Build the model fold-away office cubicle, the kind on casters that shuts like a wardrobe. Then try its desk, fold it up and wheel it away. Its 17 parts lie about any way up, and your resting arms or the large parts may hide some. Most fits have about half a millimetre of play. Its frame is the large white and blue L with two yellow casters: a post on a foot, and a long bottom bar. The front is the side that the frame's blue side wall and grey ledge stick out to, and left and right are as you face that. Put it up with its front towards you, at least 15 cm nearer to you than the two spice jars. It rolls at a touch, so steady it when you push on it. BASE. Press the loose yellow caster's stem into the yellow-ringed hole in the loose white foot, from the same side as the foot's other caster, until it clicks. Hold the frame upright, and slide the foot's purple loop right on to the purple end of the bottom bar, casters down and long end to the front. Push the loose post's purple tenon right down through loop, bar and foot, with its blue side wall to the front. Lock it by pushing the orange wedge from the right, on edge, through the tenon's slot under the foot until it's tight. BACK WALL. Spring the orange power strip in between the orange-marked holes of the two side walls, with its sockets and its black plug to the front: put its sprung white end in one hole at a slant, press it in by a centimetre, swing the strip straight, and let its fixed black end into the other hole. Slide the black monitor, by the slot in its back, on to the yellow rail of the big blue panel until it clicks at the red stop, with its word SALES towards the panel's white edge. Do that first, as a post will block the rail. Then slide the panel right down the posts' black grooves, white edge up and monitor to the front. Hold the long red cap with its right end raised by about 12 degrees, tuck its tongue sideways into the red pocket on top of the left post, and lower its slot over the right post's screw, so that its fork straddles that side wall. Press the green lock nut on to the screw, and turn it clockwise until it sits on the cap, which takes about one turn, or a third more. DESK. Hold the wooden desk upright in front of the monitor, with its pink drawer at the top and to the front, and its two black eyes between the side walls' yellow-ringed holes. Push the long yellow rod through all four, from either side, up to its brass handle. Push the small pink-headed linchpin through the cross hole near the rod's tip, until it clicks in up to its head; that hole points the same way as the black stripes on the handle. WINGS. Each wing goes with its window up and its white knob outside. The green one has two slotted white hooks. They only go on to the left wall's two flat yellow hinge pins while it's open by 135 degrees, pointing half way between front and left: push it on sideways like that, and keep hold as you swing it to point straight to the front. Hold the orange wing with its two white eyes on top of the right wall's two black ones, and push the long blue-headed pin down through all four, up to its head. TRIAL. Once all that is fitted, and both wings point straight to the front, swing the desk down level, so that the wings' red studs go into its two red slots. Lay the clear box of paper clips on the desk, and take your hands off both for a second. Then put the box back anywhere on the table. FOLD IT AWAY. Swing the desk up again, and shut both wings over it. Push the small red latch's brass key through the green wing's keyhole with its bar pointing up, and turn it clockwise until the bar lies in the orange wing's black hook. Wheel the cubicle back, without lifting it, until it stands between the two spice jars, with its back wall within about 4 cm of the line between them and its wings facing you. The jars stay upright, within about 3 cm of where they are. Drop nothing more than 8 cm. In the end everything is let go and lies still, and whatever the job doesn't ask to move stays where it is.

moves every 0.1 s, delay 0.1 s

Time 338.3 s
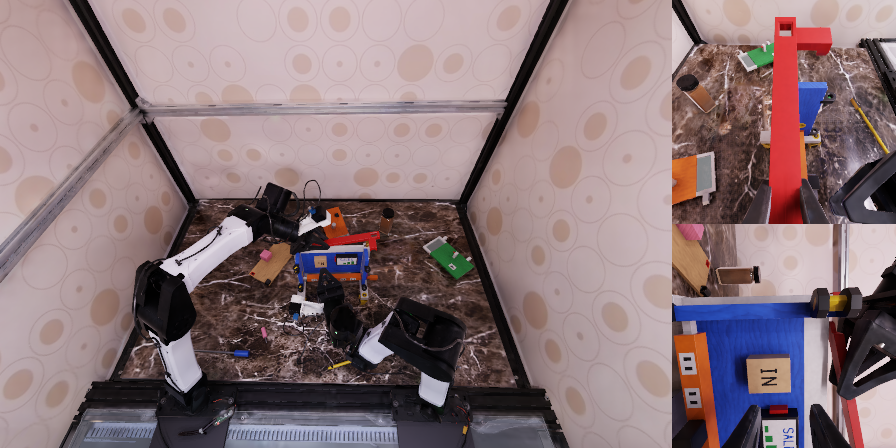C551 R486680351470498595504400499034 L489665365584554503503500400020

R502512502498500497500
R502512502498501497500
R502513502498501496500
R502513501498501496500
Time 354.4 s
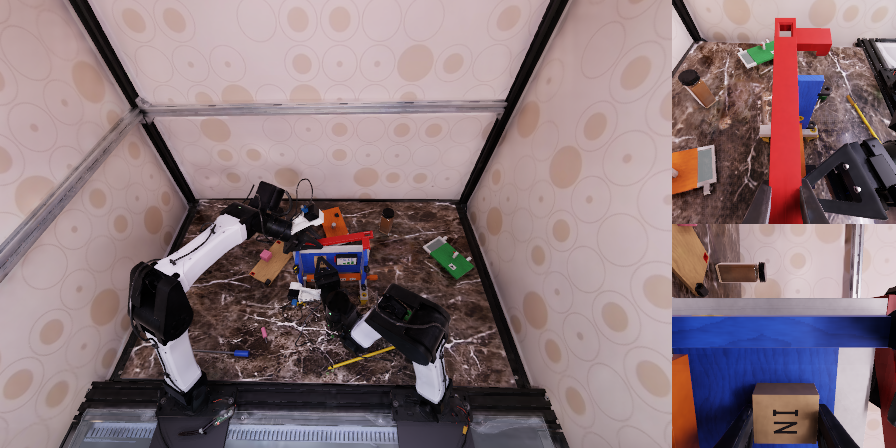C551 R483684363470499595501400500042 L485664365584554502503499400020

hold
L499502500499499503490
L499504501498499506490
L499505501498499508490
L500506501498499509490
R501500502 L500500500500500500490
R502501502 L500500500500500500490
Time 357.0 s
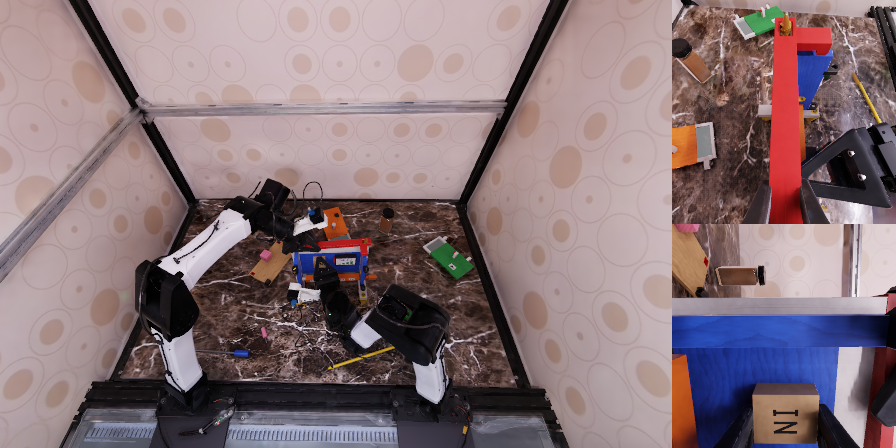C551 R482684362469499595502400500042 L483667364574567502505497400020

R502501502 L503500501
R502501502 L503500501
R502501502 L503500501
R502501501 L503500500
L503500500
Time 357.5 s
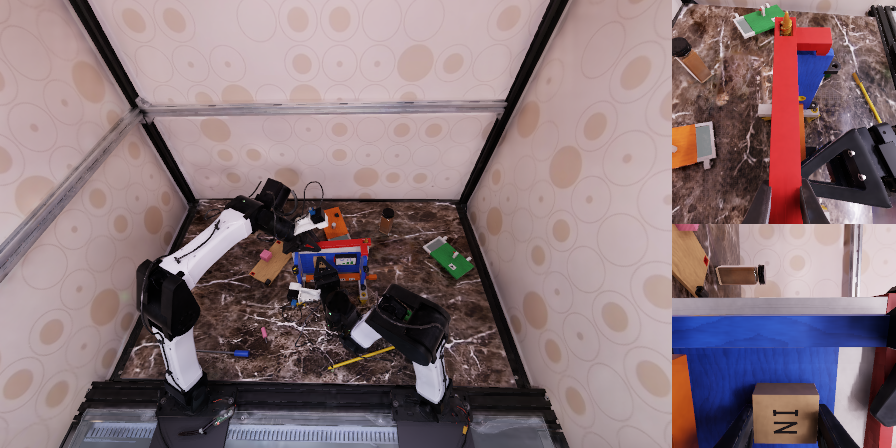C551 R483684363469499595502400500042 L483667364574567502505498400020

R502501501 L502500500
L502500500
L502500500
hold
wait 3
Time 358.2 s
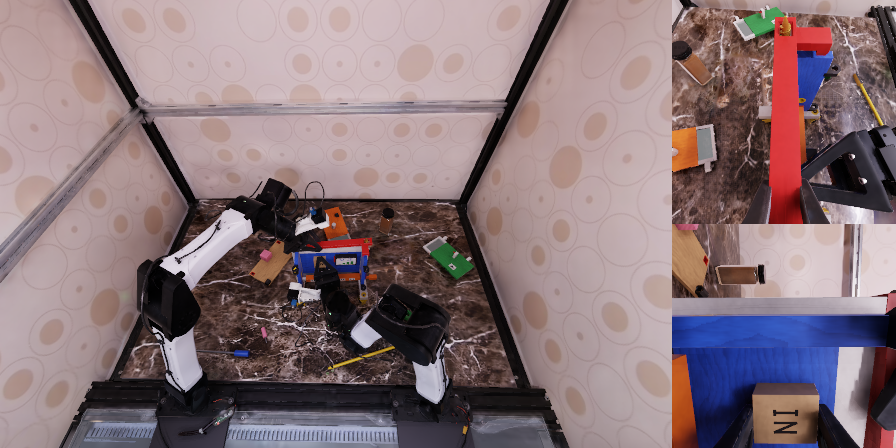C551 R483684363469499595502400500042 L484667365574567503505498400020

L499502500499500501490
L499503500499500502490
L499503500499500504490
L499504500499500505490
L498505499499500506490
L496505499500499506490
L495506499500499507490
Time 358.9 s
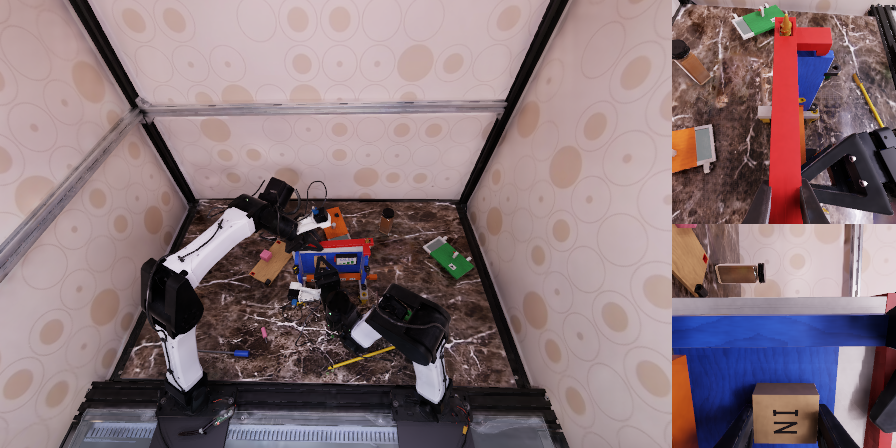C551 R483684363470499595502400500042 L485667365573568502505497400020

L495506499499499507490
L495506499499499507490
L495505499499500506490
L495504499500500505490
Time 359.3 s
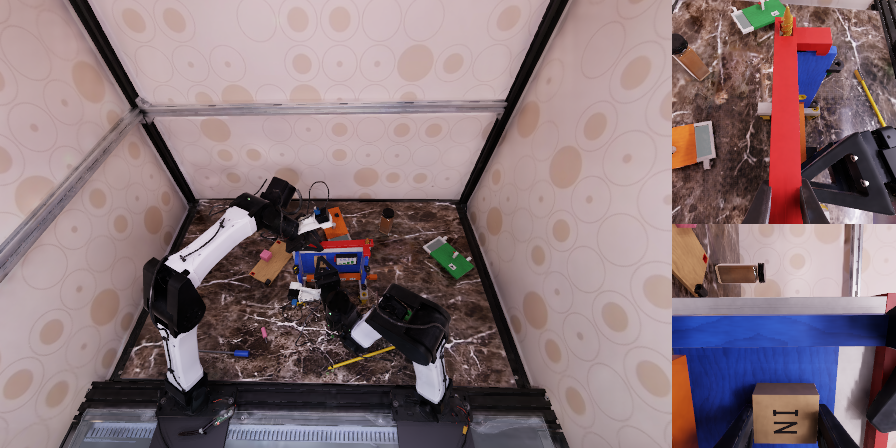C551 R483684363470499595502400500042 L485668365571571502505497400020

L495504499500500504490
L495504499501500504490
L495503499500500503490
L496503499
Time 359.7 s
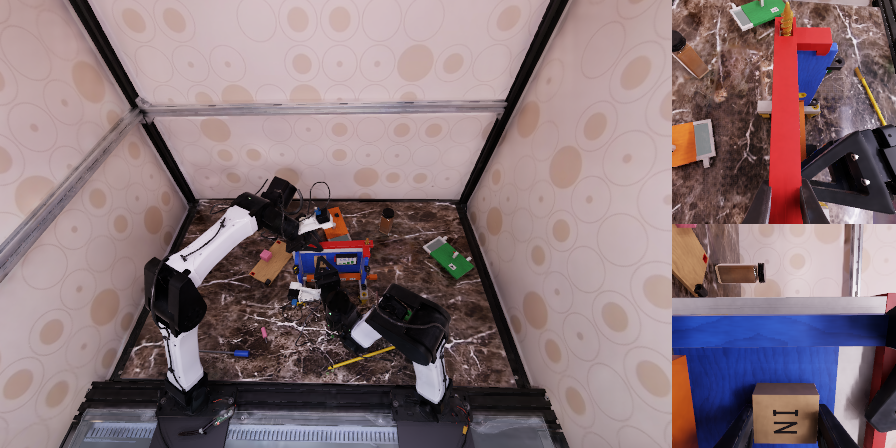C551 R483684363470499595502400500042 L484668365570572502505498400020

L496502499
L497502500
L497502500
L497502500
L497502500
L497502500
L497502500
L498502499
L498502499
L498502499
L498502499
L499502499
L499502499
L499501499
L499501499
L499501499
L499501499
hold
R500500500 L501500499
R500500500500500501490 L503499499499501499490
L503499499
hold
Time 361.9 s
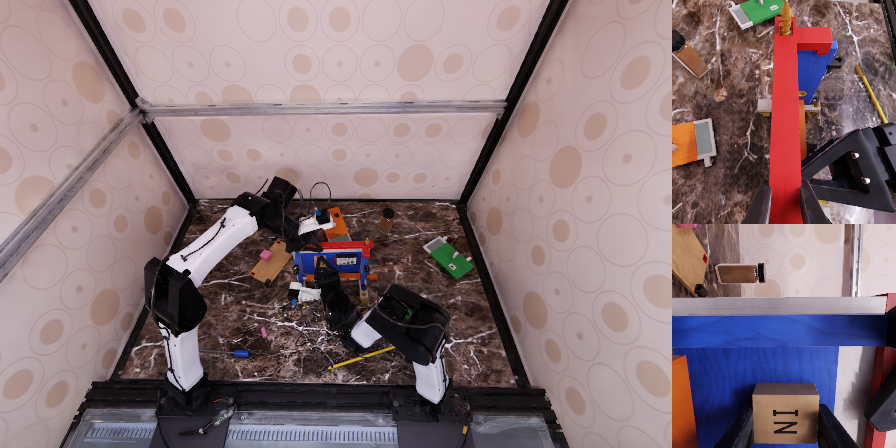C551 R483684363470499595502400500042 L484668365569572501504498400020

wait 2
L501500500500500500514
L501500501500500500512
L501500501500500499510
L505496505503500497500
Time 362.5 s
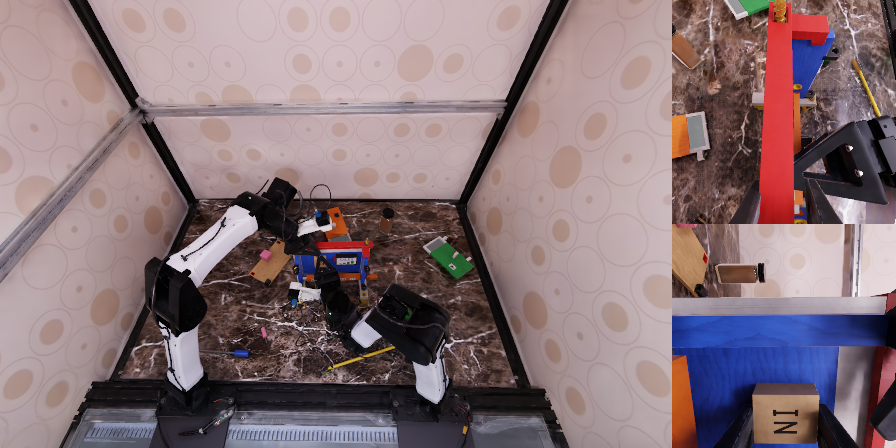C551 R483684363470499595502400500042 L483669363567574500505495400031

L506495506503500496500
L506496505502500496500
L506496505502500496500
L505496504502500497500
L504497502
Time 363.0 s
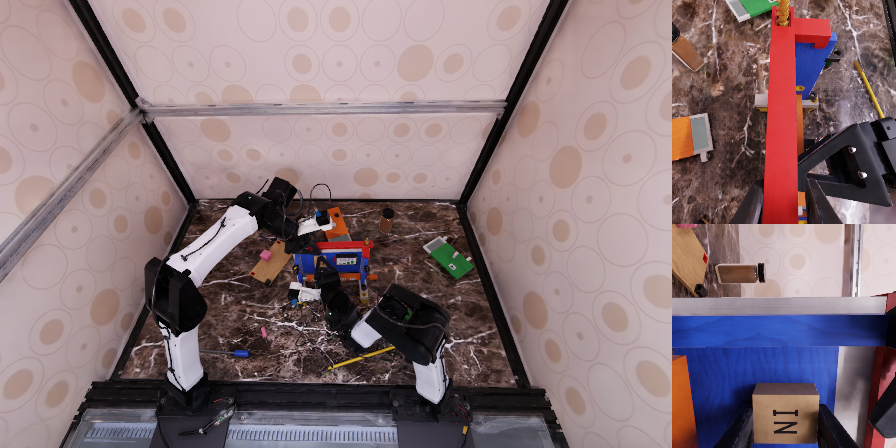C551 R483684363470499595502400500042 L484669364568573501505497400031

L503499501
L502499500
hold
hold
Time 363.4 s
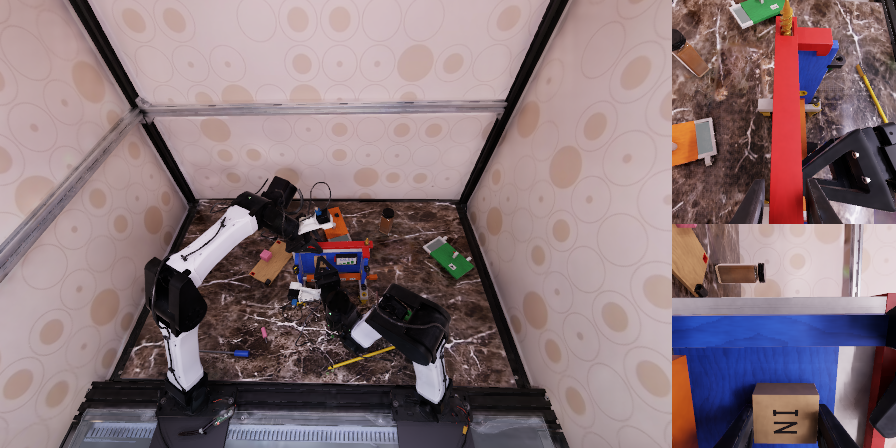C551 R483684363470499595502400500042 L484668365569572502505498400031

hold
hold
L495496499500500500517
L490491499500500500517
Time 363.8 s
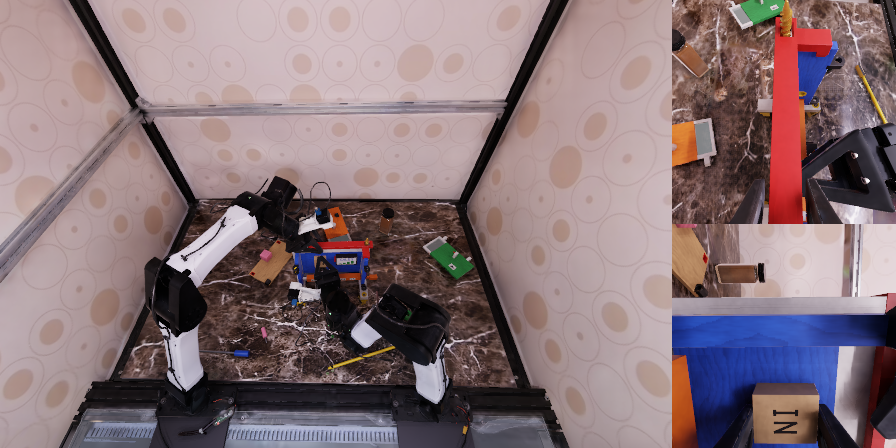C551 R483684363470499595502400500042 L484668365569572501505498400038

L480483500500498501510
L471475500500496501500
L460472505501489501500
L454472505501484502500
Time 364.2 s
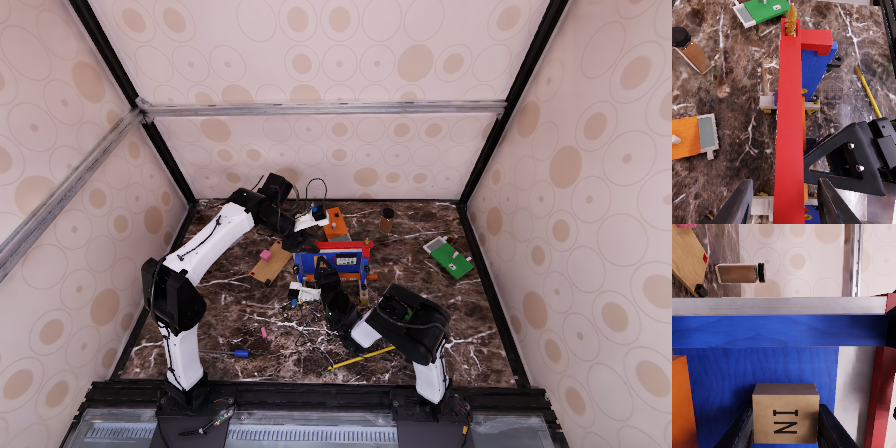C551 R483684363470499595502400500042 L479665367569572503509496400048

L463476501501486502500
L461486501501483503500
L457498503500479504500
L462503505500481504500
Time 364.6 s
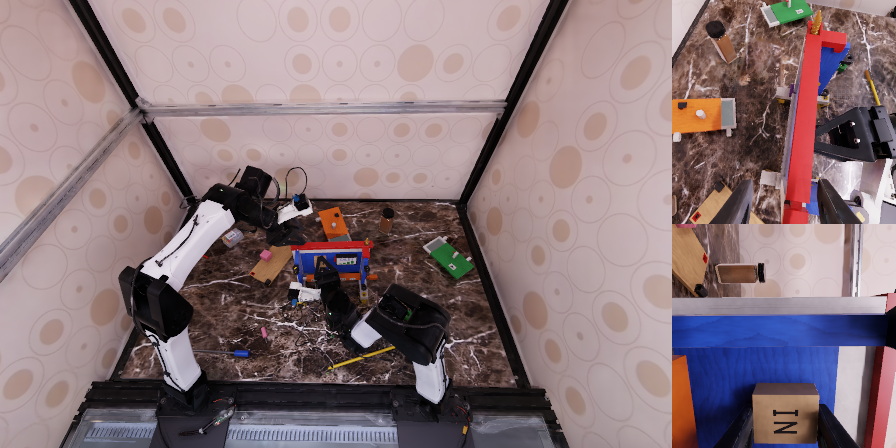C551 R483684363470499595502400500042 L469660367568573512523495403048

L461505510503480503500
L462508512506479502500
L465509509505481502500
L465511511506481502500
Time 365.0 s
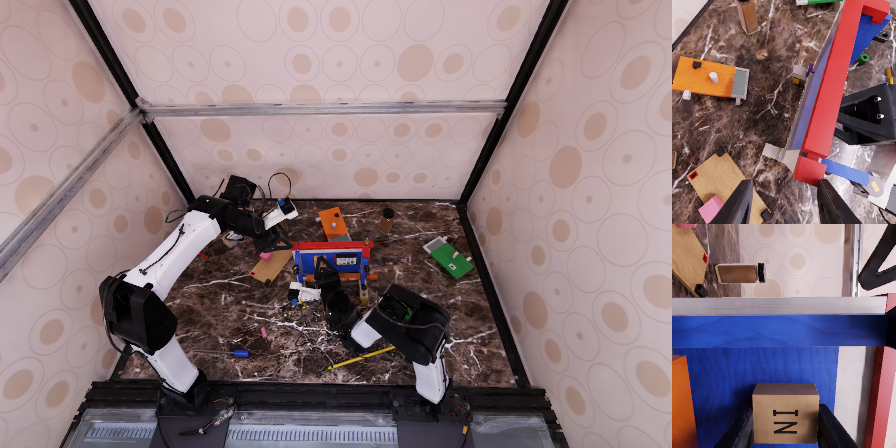C551 R483684363470499595502400500042 L458666367563575522541493409048

R499499501 L466512514508481501500
L465516511507481501500
R498499503 L463518512507480501500
R497499505500501500490 L464517514508480501500
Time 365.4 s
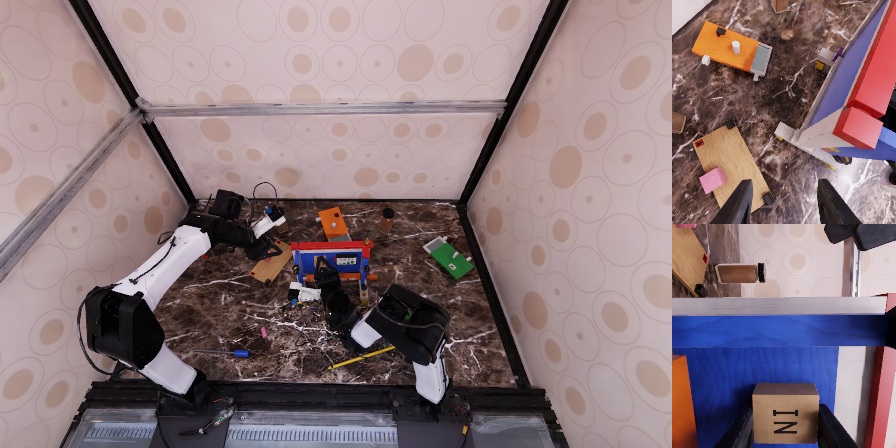C551 R483684363470499595502400500042 L450675368558575532555493417048

R496499507 L462520514508479502500
R496499506 L471510513508484502500
R494499506 L471510514509484502500
R492499507 L469512514509483501500
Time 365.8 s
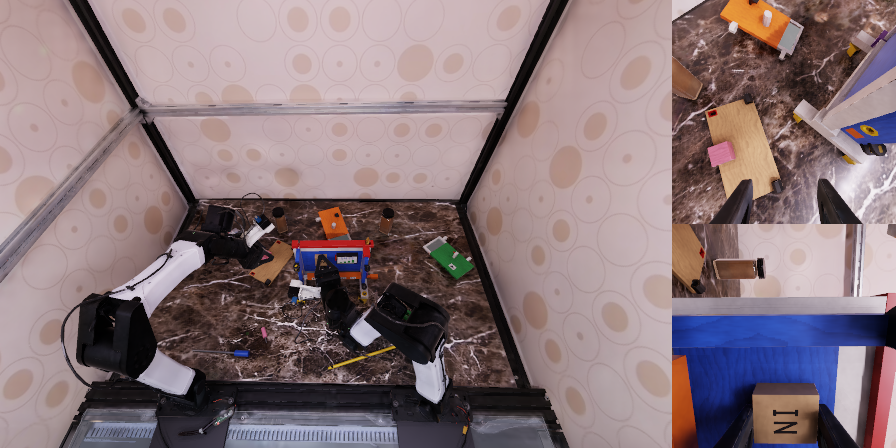C551 R484684364472499596502400500042 L442683370552575541567494426048

R490499508500500500490 L463520512508480501500
R490499507 L469513511507484502500
R488499506 L470512514508484502500
R486499505500497500490 L469512515510483502500
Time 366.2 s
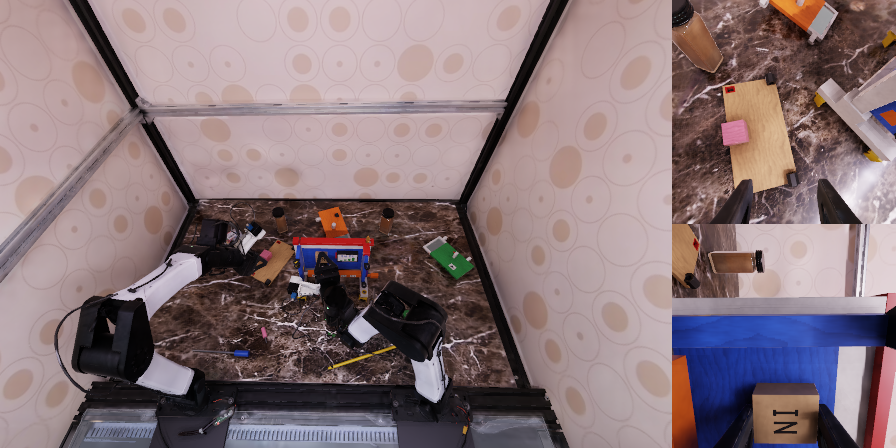C551 R484684367475499597502400500042 L434692371546574548577494436048

R485499507500497500490 L464521513508480502500
R485499505501496500490 L470515512507483502500
R485499504501495500490 L482509520508488502500
R484499502500494500490 L491509525508492503500
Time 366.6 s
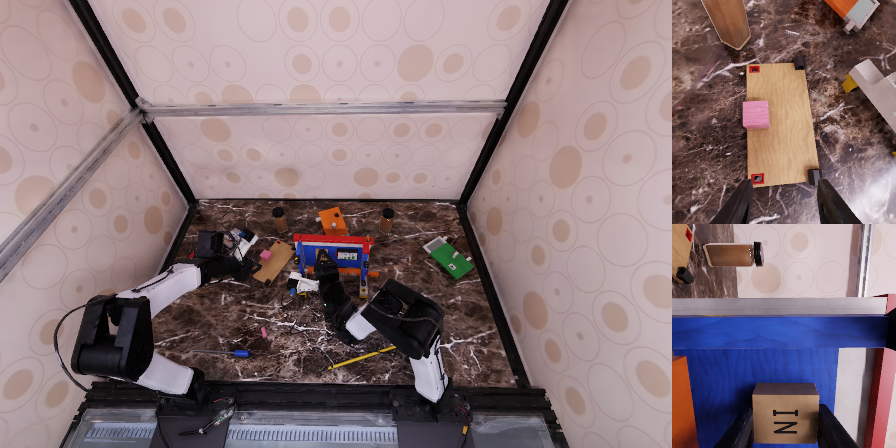C551 R484684370479499598502400500042 L428699372539573556585495447048

R483499502500494500490 L494515524506493503500
R482499501500494500490 L495516519504494503500
R482499501501494501490 L496510516504495503500
R482499500501493501490 L497507514504496503500
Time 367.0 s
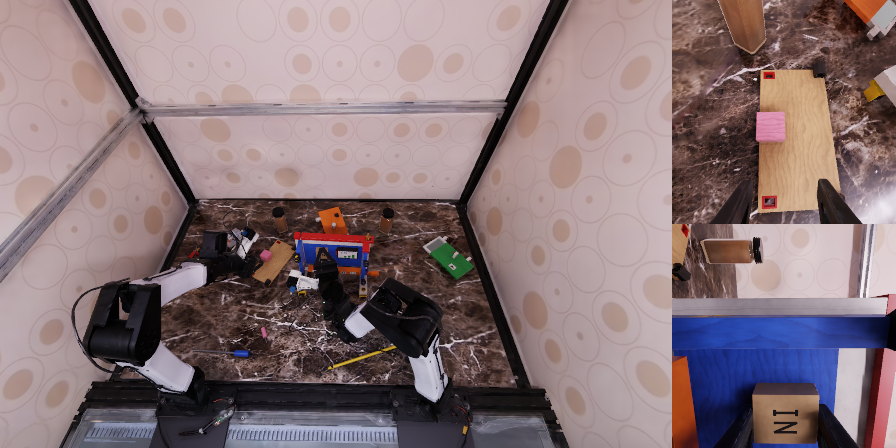C551 R484684371480500598501400500042 L428705377537572558587496450048

R481498499501492501490 L496505512504496503500
R481499499500492500490 L496504512504496503500
R481499498500492500490 L496500510504496503500
R480499500500492500490 L495499508504497503500
